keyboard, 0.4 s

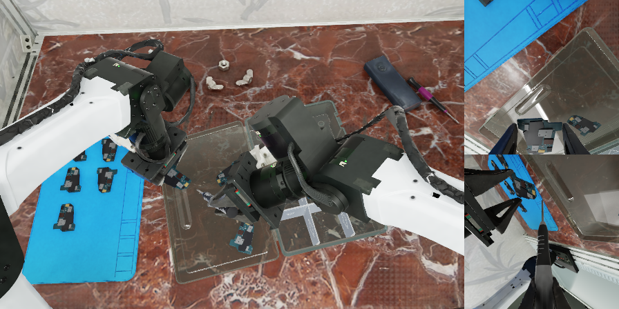R -53 550 197, -76 65 -3, 58 66 -47, 13. L -158 625 292, 0 100 -1, 53 1 85, 43. Camera 726, -5 89 46, 100 6 0

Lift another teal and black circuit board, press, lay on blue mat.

R> d106 f2 w15 i5 e15 j4 x13 L> a61 f27 s5 i2 e31 x43
